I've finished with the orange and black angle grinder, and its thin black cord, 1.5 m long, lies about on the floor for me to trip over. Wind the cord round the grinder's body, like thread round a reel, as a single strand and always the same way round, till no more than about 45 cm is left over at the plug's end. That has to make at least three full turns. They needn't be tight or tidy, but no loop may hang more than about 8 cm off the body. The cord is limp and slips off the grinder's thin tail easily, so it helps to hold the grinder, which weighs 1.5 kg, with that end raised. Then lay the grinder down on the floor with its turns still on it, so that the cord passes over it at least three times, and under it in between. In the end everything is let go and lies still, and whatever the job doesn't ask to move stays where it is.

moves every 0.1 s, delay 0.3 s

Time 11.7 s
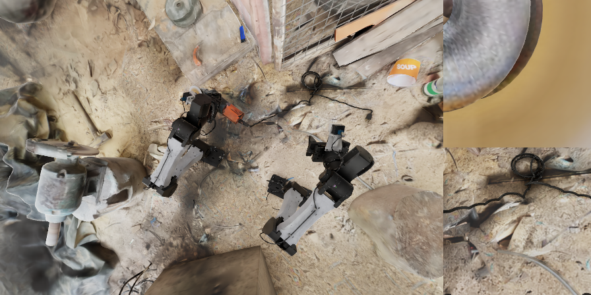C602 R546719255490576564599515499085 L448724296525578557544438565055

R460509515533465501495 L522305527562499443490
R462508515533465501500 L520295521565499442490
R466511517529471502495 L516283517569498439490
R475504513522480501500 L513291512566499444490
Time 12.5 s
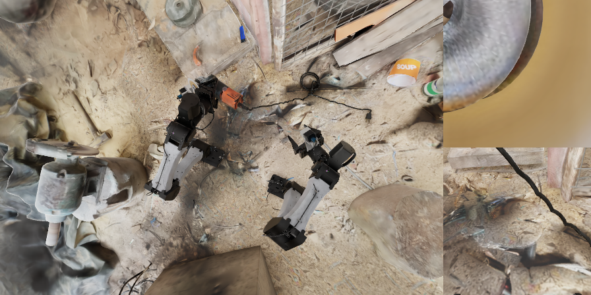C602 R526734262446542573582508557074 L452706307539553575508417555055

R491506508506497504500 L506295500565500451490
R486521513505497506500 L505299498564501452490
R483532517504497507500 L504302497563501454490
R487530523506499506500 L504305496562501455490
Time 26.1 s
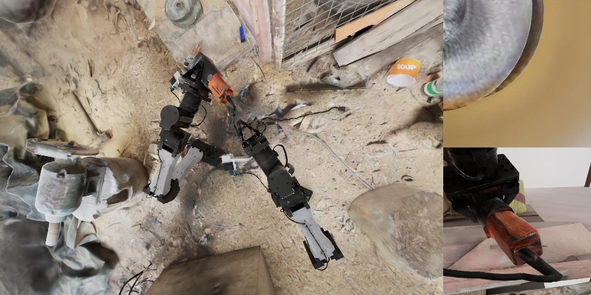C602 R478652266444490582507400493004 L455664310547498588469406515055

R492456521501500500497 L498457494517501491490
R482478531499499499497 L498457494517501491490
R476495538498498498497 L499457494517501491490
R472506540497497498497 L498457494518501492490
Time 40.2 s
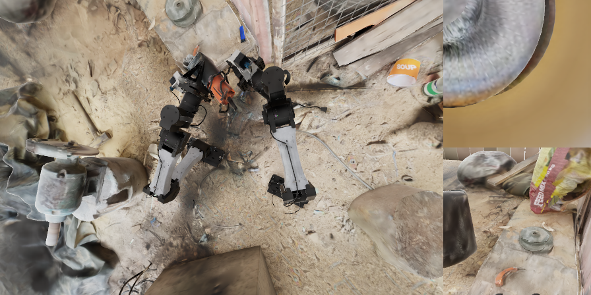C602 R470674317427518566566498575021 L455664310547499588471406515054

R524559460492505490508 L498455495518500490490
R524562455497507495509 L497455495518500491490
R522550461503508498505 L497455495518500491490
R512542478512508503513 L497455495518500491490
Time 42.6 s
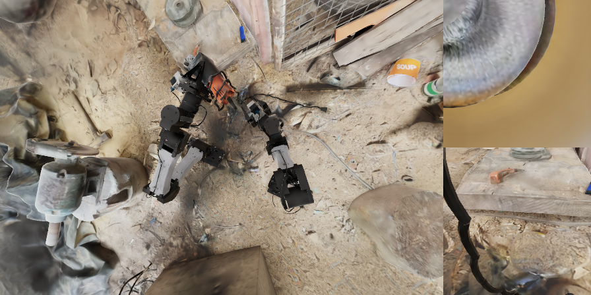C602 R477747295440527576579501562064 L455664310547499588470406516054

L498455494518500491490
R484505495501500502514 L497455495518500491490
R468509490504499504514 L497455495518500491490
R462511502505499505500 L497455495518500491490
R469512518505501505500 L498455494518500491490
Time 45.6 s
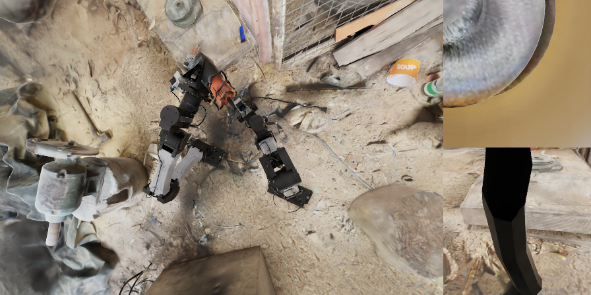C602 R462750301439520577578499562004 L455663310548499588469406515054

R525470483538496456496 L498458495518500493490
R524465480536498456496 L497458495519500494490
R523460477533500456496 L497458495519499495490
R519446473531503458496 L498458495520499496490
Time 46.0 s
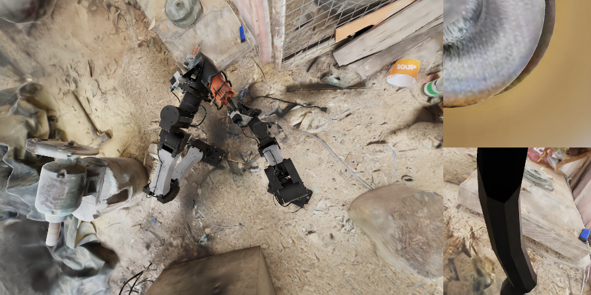C602 R467744294442518579565451559004 L455663310548498588469406515054

R516440471528506460496 L497458495520499497490
R511443468524508461496 L497458495520499497490
R512447471521510461496 L497458495521499498490
R511445476517511467496 L498458495521499498490
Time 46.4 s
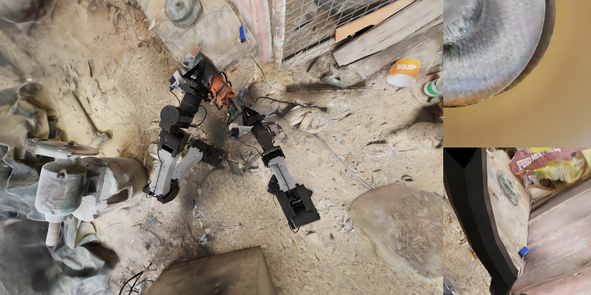C602 R472727288448510585538414534004 L455663310548498588473405513054

R509441478514511474496 L498458495521499499490
R505438480510510483496 L498458495521499499490
R502438481507510490496 L498458495521499499490
R501435481506510494496 L497458495522499500490
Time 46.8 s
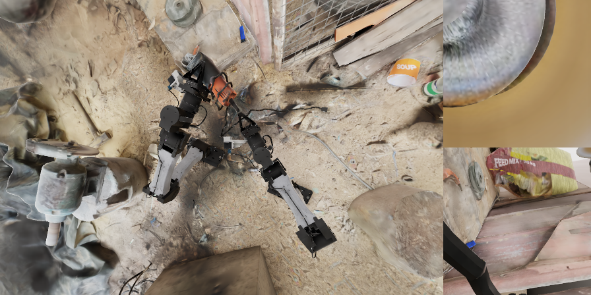C602 R472705278455504589511401510004 L455663310548498588479403510054

R501433480506509497496 L497458495522499500490
R503429480506509499496 L498458495522499500490
R503429482506510500496 L498458495522499500490
R507430489505509499496 L498458495521499499490
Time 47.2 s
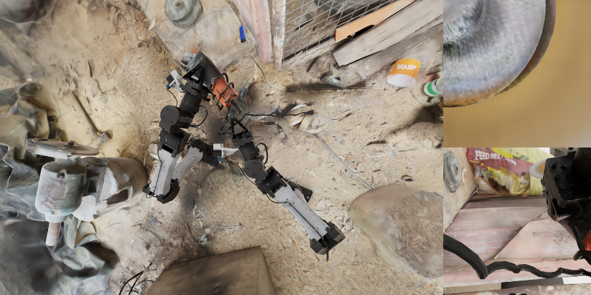C602 R469687272459500591503400501004 L455663310548498588485401506054

R512431496505508499496 L498458495521499498490
R519431503505506499496 L498458495520499497490
R521430505506504499496 L497458495520499497490
R527438513506502499496 L497458495520499496490
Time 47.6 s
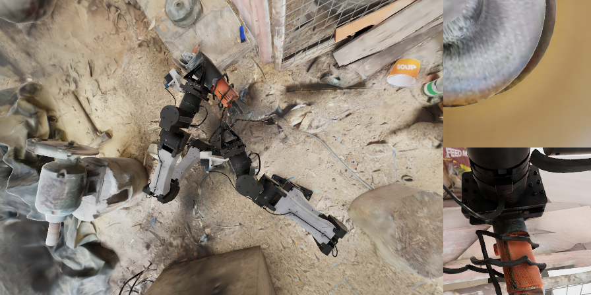C602 R465659266464491593505400493004 L455663310548498588494400502054

R531448520505501498496 L497458495519499495490
R531468528503499497496 L498458495519500494490
R526482532501496497496 L498458495518500493490
R501495534499490498496 L498458495518500492490
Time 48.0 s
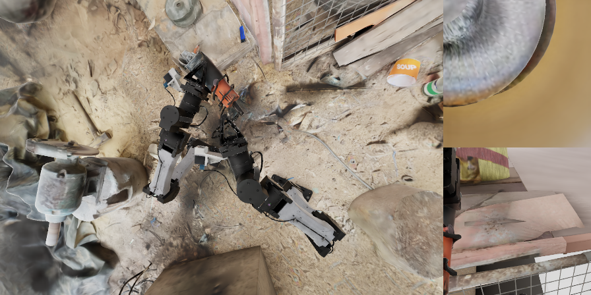C602 R472636270471484594507401486004 L455663310548498588499400499054

R479497533499486499496 L498458495517500492490
R460497528500482502496 L497458495517500491490
R456496524500481504496 L497458495517500491490
R457494519500479508496 L498458495517500491490
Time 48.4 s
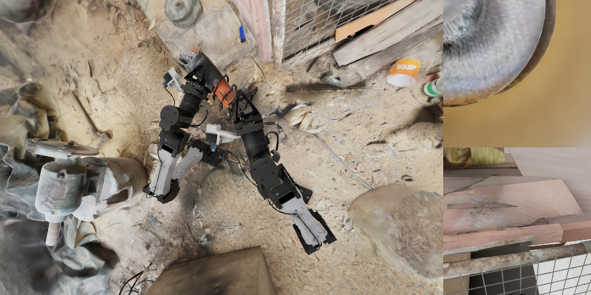C602 R480631284472485595504401486004 L455663310548498588501400498054

R458490518501479511496 L498458495517500491490
R468491524498478518496 L498458495516500489490
R476494532493478523496 L497458495515501486490
R496497532486479531496 L497458495512502482490
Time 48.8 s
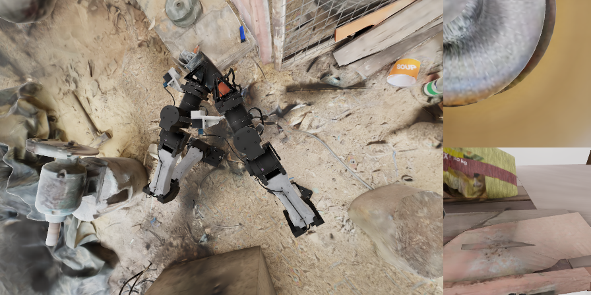C602 R464636295455491589507400493004 L455663310548498588501400498054

R507501530480479536496 L503457492511506479490
R516513524474479539496 L508454489511509476490
R521523522468479539496 L508452489510509473490
R518537519462480537496 L507452489510508473490
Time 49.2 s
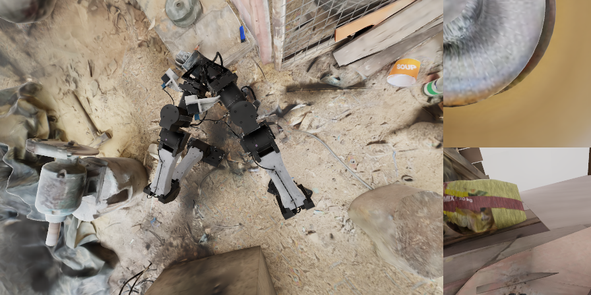C602 R458637306441487580529404506004 L452664312542500591498400500054

R514546517457480535496 L507451489510508473490
R507551512455480533496 L505450489511507473490
R505554508453480532496 L503450490511506473490
R503559506454485525514 L502449491513505476490
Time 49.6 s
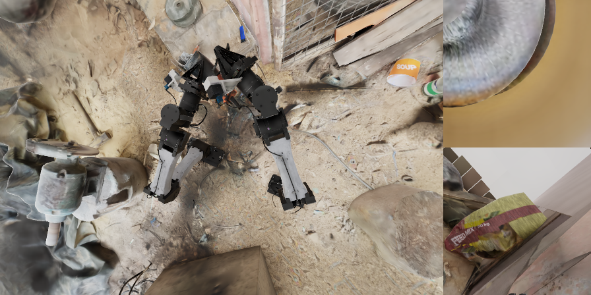C602 R466641313435484574559427536004 L453665312544501590486401507054

R504558505455491519508 L501449491515504480490
R505558501459496510514 L501449491517504484490
R507562497460499504506 L501449491518503486490
R512571492463501493507 L501449491518503487490
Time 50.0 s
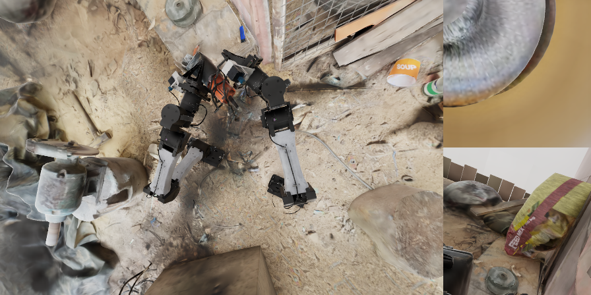C602 R468655316426492567566468568010 L454665311545501589475404514054

R517579488465502484500 L501449491518503487490
R522583483468503477500 L501449491518503487490
R525583478470503473500 L501447491519503487490
R526582470478505478507 L500446492520502488490
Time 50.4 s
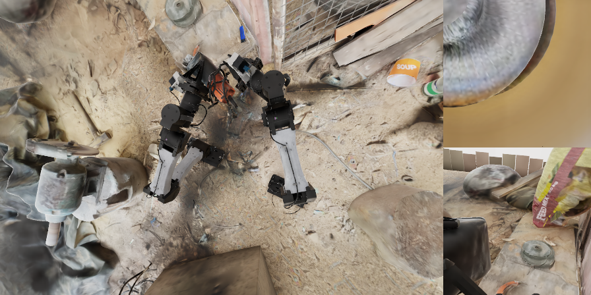C602 R468669315424510564564495577021 L454666311545501589473405515054

R530588465482507484507 L499443492521501488490
R531596460486510488509 L498440493523501487490
R531592463490511491506 L497437493524500487490
R523585476498511497514 L495436494525499487490
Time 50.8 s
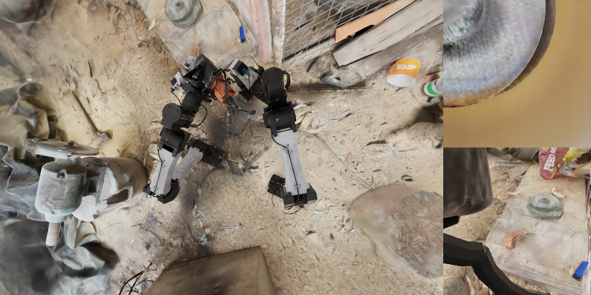C602 R471686309429535560564499576026 L455668311547505588473406520054

R516590486500511500511 L494433495526498486490
R510604494498512502516 L493428496528498484490
R506619497495512502510 L493420496530498482490
R503628494492511502516 L493411495533498478490
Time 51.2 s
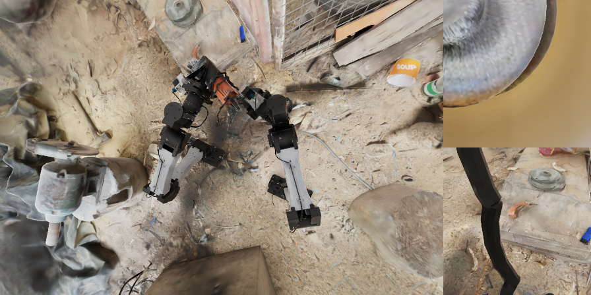C602 R476704297432534565568497573041 L456672310549511587477406525054

R502639491489510502511 L493401494536498476490
R504626487482508498506 L494391493538499472490
R500500500500500500500 L500500500500500500490
R500500500500500500500 L500500500500500500490
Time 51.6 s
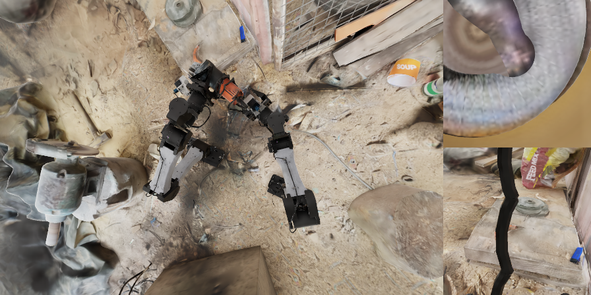C602 R475715299435508575575491566061 L455682310546525585488407534054

R500490500 L503483502506501496490
R501506497 L502482503508501498490
R502510496 L503480505510501499490
R502503495 L504477507511502498490
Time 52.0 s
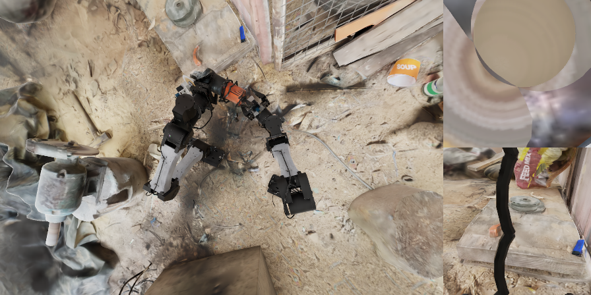C602 R475724301437505578577494563063 L453694308541543580496413549054

R502502495 L504475508512502498490
R502502495 L504474508512501498490
R501501496 L504474508512501498490
R501499498 L503474508512501498490
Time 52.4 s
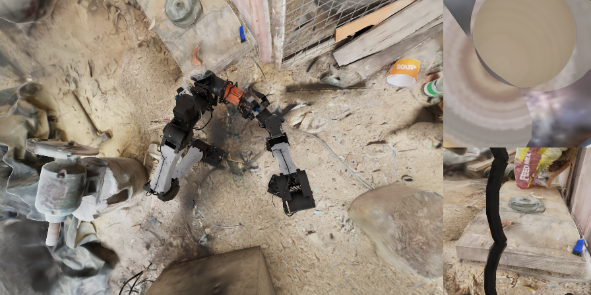C602 R475726301437505578577494563063 L453696307540546579496414552054

R501498499 L504474509512501497490
R501497499 L504474509512500496490
R501497499 L504475509511500495490
R501497499 L504476509511500495490
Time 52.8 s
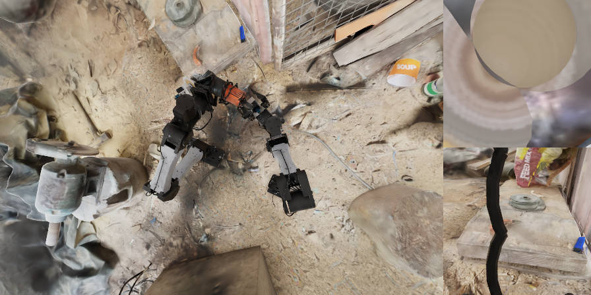C602 R475727300437505577577494563063 L453696307540546579498414551054

R500497499 L504476509511500495490
R500497499 L504476510510500495490
R499498500 L504477510510500494490
L504477510510500494490
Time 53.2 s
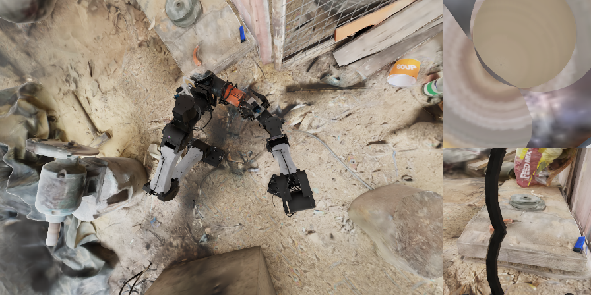C602 R475727300437505577577494563063 L452696307540546579500414550054

L505477509510500495490
L506477509510500495490
R502500498 L505477509510500494490
R504500496 L504477510510500494490
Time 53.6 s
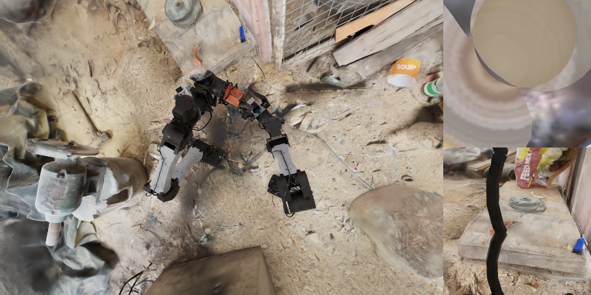C602 R475726300437505577577494563063 L452695307541546579500413550054

R505499494 L505477510510500495490
R506499493 L506477509510500495490
R507499493 L505477509510500495490
R506501494 L505477510510500495490
R506502494 L504477510510499495490
R506502494 L505477510510500495490
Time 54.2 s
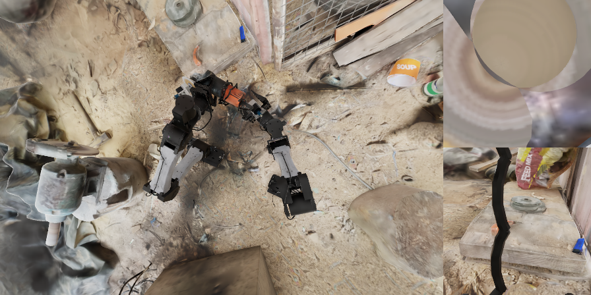C602 R476726298437505577577493564063 L452695307541546579500413550054

R507502494 L505477510510500495490
R507502494 L505477510510500494490
R507503493 L505477510510500495490
R506504494 L505477510510500495490
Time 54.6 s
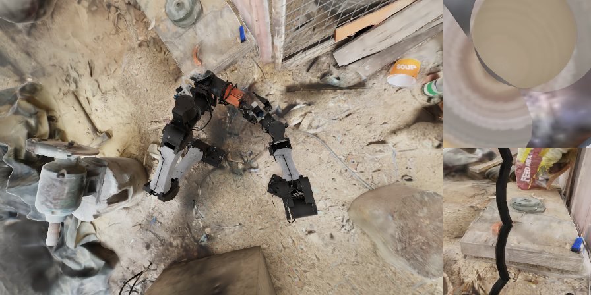C602 R477725296437504577577493564063 L452695307541546579500413550054

R506504494 L505477509510500495490
R506503494 L505477510510500495490
R507504494 L505477510510500495490
R507505493 L505477510510500494490
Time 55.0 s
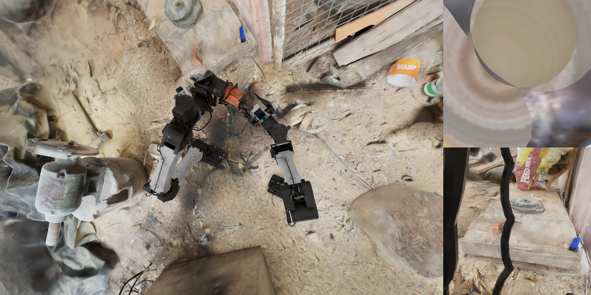C602 R479724294437503577577493563063 L452695307541546579500413550054

R507505493 L505476509510500494490
R505506495 L505476508511500494490
R505504495 L505476508511500494490
R505505495 L504476509511500494490
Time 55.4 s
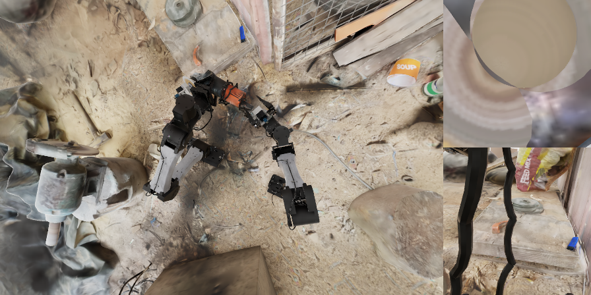C602 R481723292437503577577493563063 L453696307541546579500414550054

R507505493 L504476509511499494490
R507505493 L504476509511500494490
R507505493 L505476508511500494490
R505505495 L504476509511500494490
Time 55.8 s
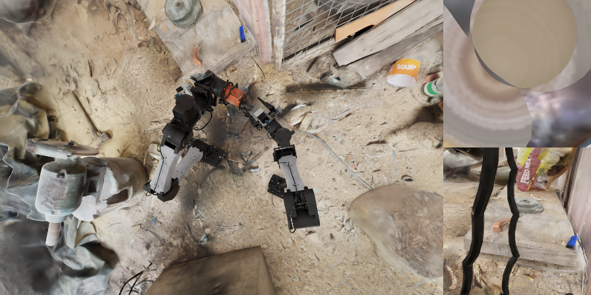C602 R483723290437503577577493563063 L453696307541546579500414550054

R505506495 L505476508511500494490
R506506494 L504476509511500494490
R507506493 L505476509511500494490
R507506493 L504476509511500494490
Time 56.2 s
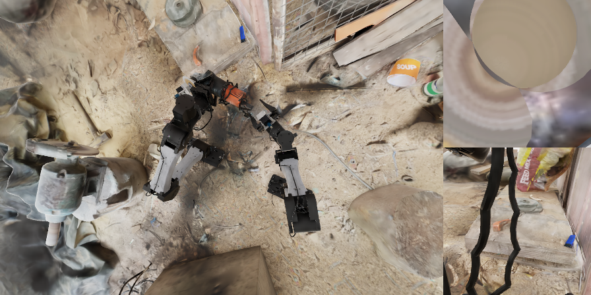C602 R484723288437503577577492563063 L453696307541546579500414550054

R506506493 L505476509511500494490
R505507495497500500500 L505476509511500494490
R503507497497500500500 L505476509510500495490
R502507499497500500500 L505477510510500495490
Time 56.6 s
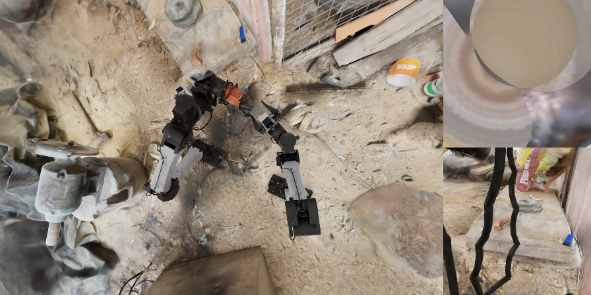C602 R486722286437502577577492563063 L453696307541546579500414550054

R501507500497500500500 L505477510510500495490
R502506500497500500500 L505477510510500495490
R502506500497501500500 L505477510510500495490
R502506500 L505477510510500495490
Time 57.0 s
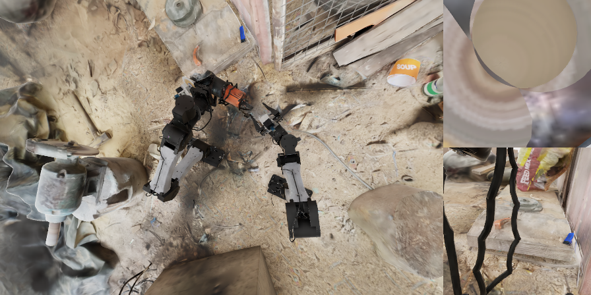C602 R487722284436502577577492564063 L452695307541546579500413550054

R500504500 L505477510510500495490
L505477510510500495490
L505477510510500495490
L505477510510500495490
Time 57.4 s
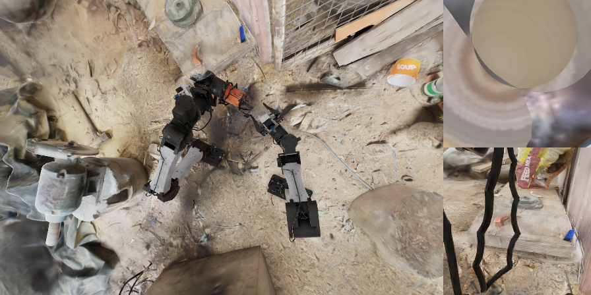C602 R487724284436504577577493564063 L452695307541546579500413550054

L505477510510500495490
L505477510510500495490
R501497492499502501500 L506461510515502490490
R501496483498504503500 L506446511521504485490
R500496483498503503500 L506444511521504485490
R497497482496504504500 L507429511527505482490
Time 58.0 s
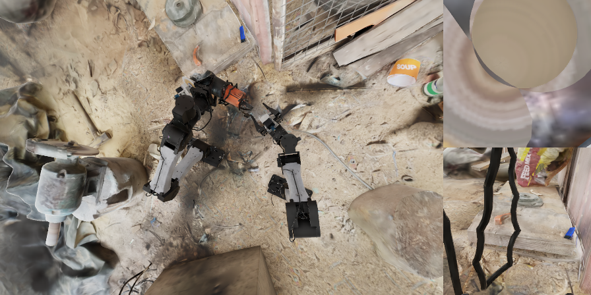C602 R487724284437505577577494564063 L452695307541546579500413550054

R497499483494505504500 L509418509531507479490
R497503486494504503500 L510423507529507481490
R500504492495504502500 L509428504527506484490
R498506496495505502500 L509422501529507483490
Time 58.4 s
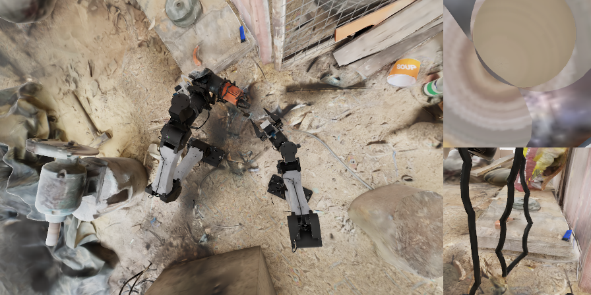C602 R487721278439502579579495561063 L452692309544541580494412548054

R495503493495505501500 L507413500532508480490
R495499494498504501500 L505417500531507481490
R499499499498504501500 L505423499530506485490
R501504502497503500500 L506432496527505488490
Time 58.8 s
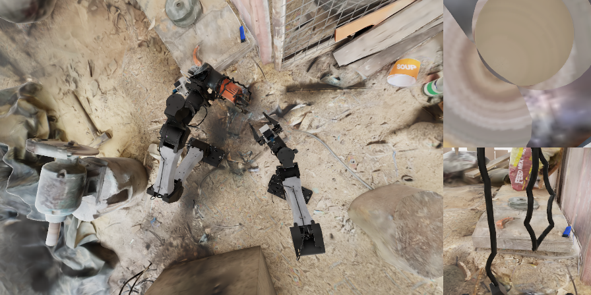C602 R486719275442503581581499558063 L453685310550530581487410541054

R497501500498503501500 L506428495528507486490
R493495498 L504422495530506484490
R494494498 L503425496529505486490
R496492499500503501500 L503424496530505486490
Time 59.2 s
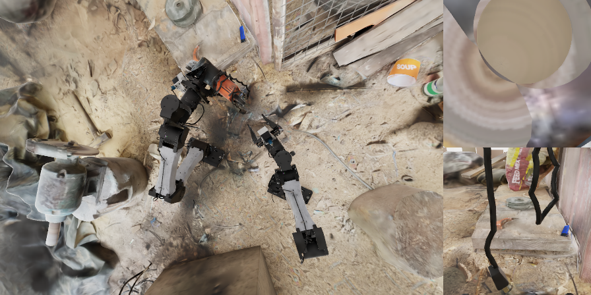C602 R486718273445503583583499556063 L453679312553519583480408534054

R498493500500503501500 L503432495527505488490
R495491500501502501496 L502433495526504488490
R496489501502502502500 L501434494526503488490
R495488501502502502500 L500434494526503489490
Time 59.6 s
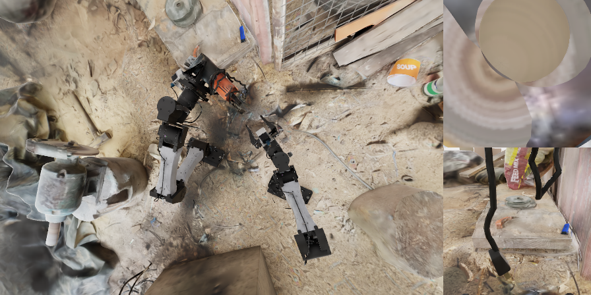C602 R484719272446504584584500554063 L454671312557508582473408528054

R496487501502502502500 L499434493526503489490
R496486501502502502500 L497436492526502490490
R497485501502502502500 L497437491526502490490
R496484501502501502500 L497437490525501490490
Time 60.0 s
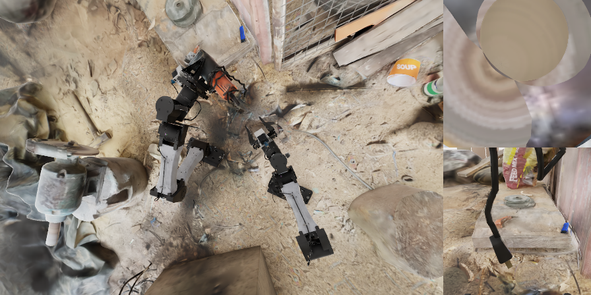C602 R483719272447504585585500553060 L455667313559501581469408525054

R496484501503501502500 L497438490525501490490
R496485501503501502500 L496441490524501491490
R497487501 L496445489523500492490
R497487502 L495448489521499493490
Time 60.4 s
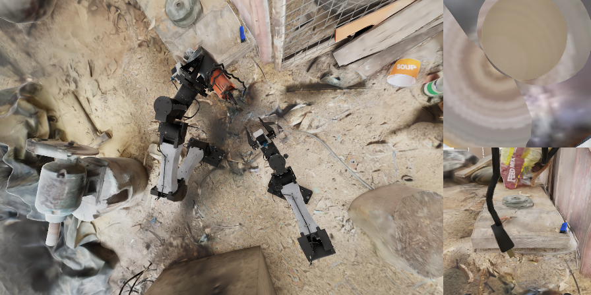C602 R483718271449504586586500551060 L455663314561495579465409521054

R498487502 L495451488521499494490
R497487501 L495452489520499494490
R497489501 L495452489520499494490
R498493501 L495453489520498495490
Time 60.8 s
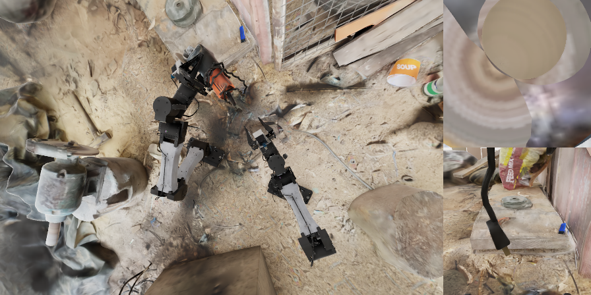C602 R482717271450504586586500550060 L456660314562490578462409519054

R499496501 L495453489520498495490
R499498501 L495453489520498495490
L495454489520498495490
L496455489519499495490
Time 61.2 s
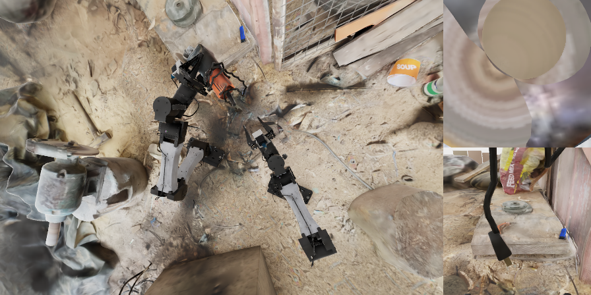C602 R482715271450502586586500550060 L456660314562490578462409519054

L496459490519499496490
L497462491518500496490
L498465491517500496490
L498466491517500496490
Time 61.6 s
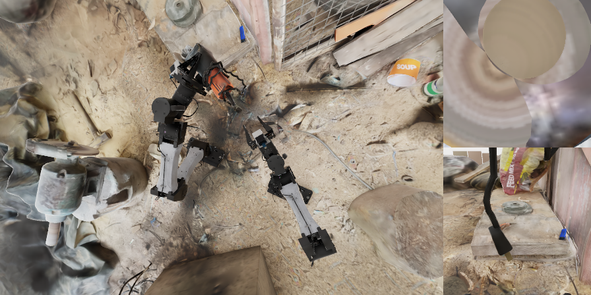C602 R482714272450502586586500550060 L455658314561488578461409516054

L498466492517500496490
L498466491517500496490
L498466491517500496490
L498466491517500496490
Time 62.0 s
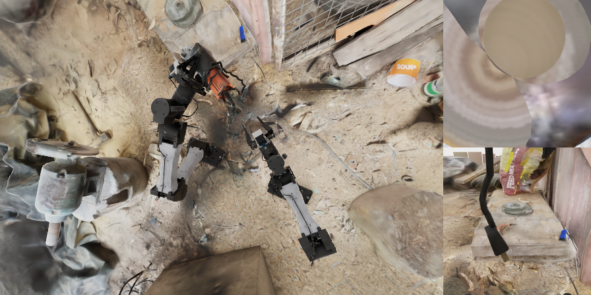C602 R481714272449501586586500551060 L455657314561487578461409516054

R495485504505499503500 L498466491517500496490
R490471508510499506500 L498466491517500496490
R486457511515499509493 L498466491517500496490
R486449511517499511493 L498466491517500496490
R487444511519499513493 L498466491517500496490
R488444511520499513500 L498466491517500496490
